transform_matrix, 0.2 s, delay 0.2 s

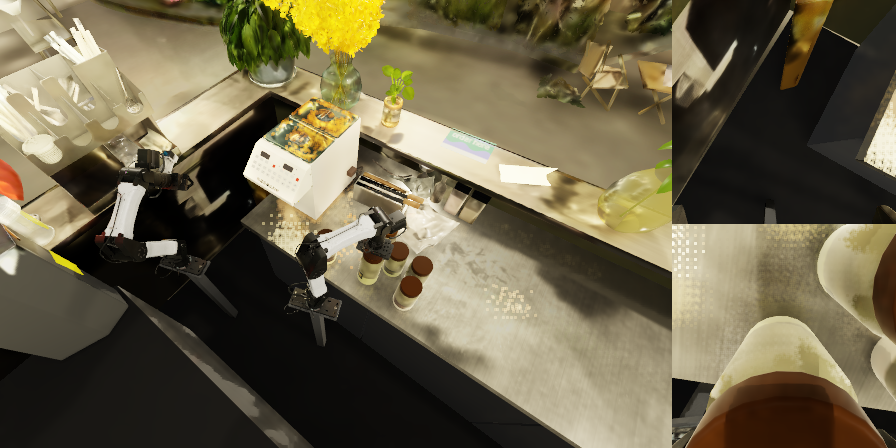R 195 -493 199, 4 -2 -100, -11 -99 1, 82. L 238 349 282, 59 5 -80, 15 -99 5, 94. Camera -357 -505 1226, 52 16 -84, 29 -96 0
right matrix: 0.993 -0.108 0.041 0.195 -0.108 -0.994 -0.019 -0.493 0.043 0.015 -0.999 0.199; gripper: 0.082
left matrix: 0.790 0.152 0.594 0.238 0.154 -0.987 0.048 0.349 0.594 0.053 -0.803 0.282; gripper: 0.094

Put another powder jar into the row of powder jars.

right matrix: 0.847 0.505 0.167 0.155 0.508 -0.861 0.028 -0.535 0.158 0.061 -0.986 0.195; gripper: 0.062
left matrix: 0.791 0.152 0.592 0.238 0.154 -0.987 0.048 0.349 0.592 0.053 -0.804 0.282; gripper: 0.095
